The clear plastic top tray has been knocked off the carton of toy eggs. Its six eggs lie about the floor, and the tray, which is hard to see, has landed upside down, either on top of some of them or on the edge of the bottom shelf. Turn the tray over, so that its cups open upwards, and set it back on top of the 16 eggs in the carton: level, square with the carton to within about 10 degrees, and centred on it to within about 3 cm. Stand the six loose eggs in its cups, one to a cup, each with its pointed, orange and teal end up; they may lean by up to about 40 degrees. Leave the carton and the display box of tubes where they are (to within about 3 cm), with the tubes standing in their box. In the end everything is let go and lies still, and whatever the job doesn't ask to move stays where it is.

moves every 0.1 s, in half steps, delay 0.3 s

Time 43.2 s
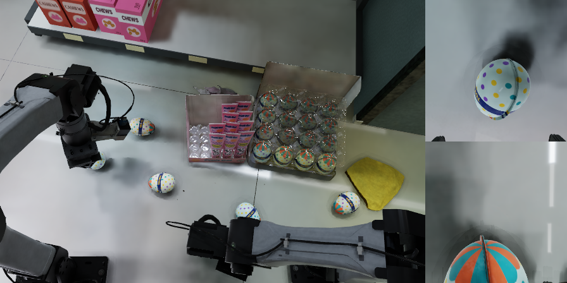C567 R524693264511599502535495593066 L428678320482598494546503411074

R484498497485498484500 L502460514511378476500
R486500498489500495500 L502460516508378477500
R489498500491500500500 L502460514505378478500
R491498500493500501500 L503460517504380477500
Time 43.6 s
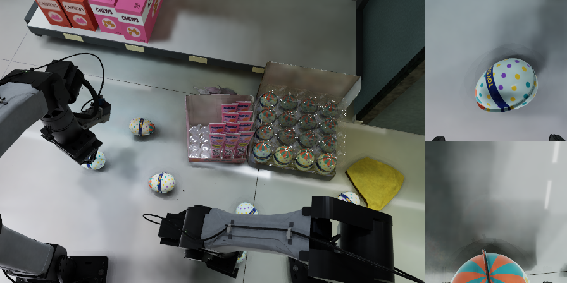C567 R523693264536593492533495594066 L427677320494599490587500450074

R493498501493500501500 L502460516501380478500
R494498499494500499500 L500460515498380479500
R494498499 L499460517495380478500
R496500498 L499460517492380479500
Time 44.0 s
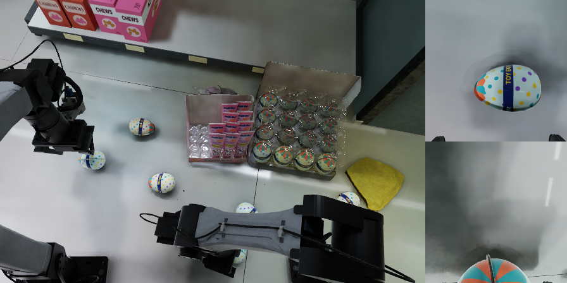C567 R523693264537592491533496594066 L426676319505599488600495498074

L499460517489380480500
L499462517488382479500
L499464517483382479500
L498466514481384478500
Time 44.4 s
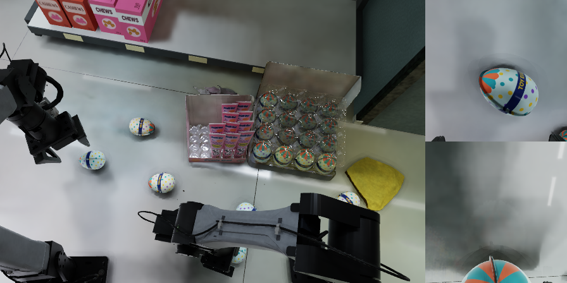C567 R522693264537592488533499594066 L424675320520597489580490559074

L501472513480394480500
L504478511480404480500
L512492508485430484500
L517506506491450487500
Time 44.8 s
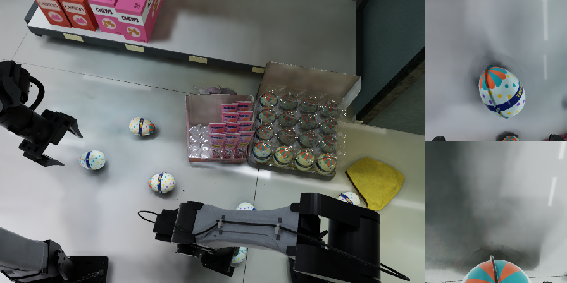C567 R522693264537592488533499594066 L423674321532594493537494593074

L514504502493470490500
L509496500497480492500
L505490502501486494500
L504490502501490494500
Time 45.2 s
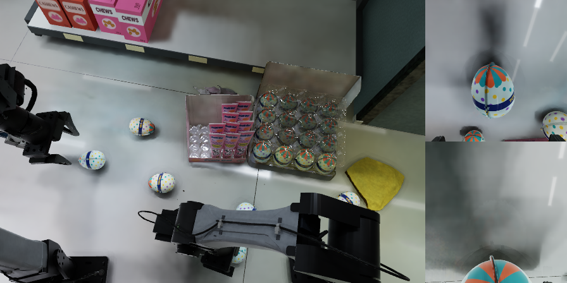C567 R522693264537592488533499594066 L424675322538592497507500600074

L504488502502492495500
L504488502502492496500
L504490502502494496500
L502490501
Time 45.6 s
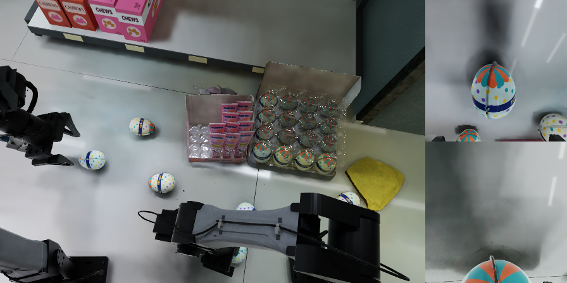C567 R522693264537592488533499594066 L425676322540592498501502600074

L502492501
L500494500
hold
hold
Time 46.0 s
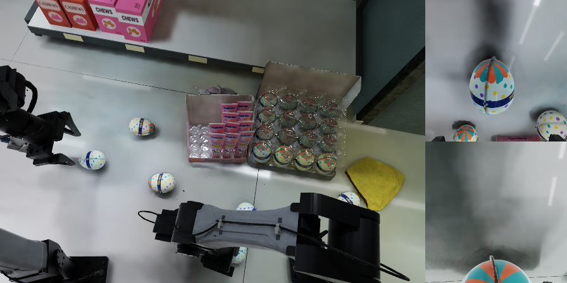C567 R522693264537592488533499594066 L425675323541591499499502600074

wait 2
R500500500502500501494
R500500500502500501494
R500500500500500500488
R500500500500500500488
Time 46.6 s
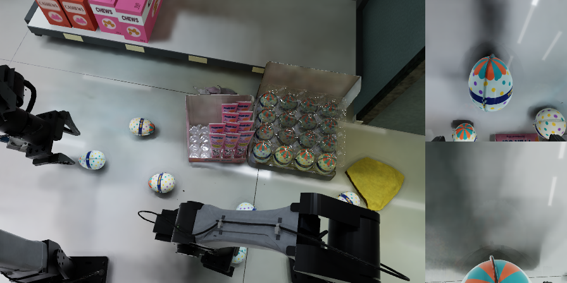C567 R522693264537592488533499594066 L425674323541591500498501600074

R500500500500500500488
R500500500500500500488
R500500500500500500488
R500500500500500500494
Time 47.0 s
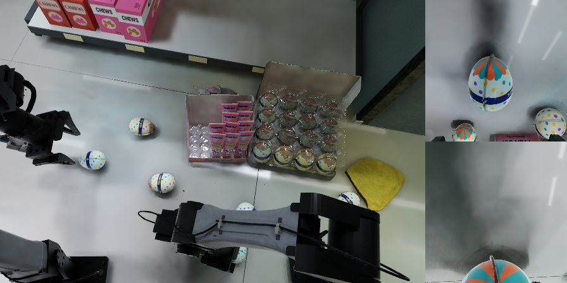C567 R522693264537592488533499594051 L425674323541591500498501600074

R500500500500500500494
R500500500500500500494
R500500500500500500504
hold
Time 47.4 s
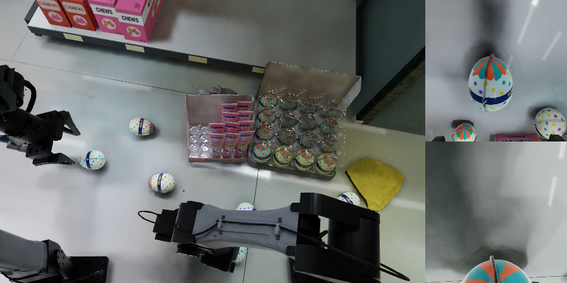C567 R522693264537592488533499594049 L425674323541591500498501600074

hold
R497478501
R495454502
R507428529520516505500
R518412557537528510500
R540404591561548516500
R554406614578560518500
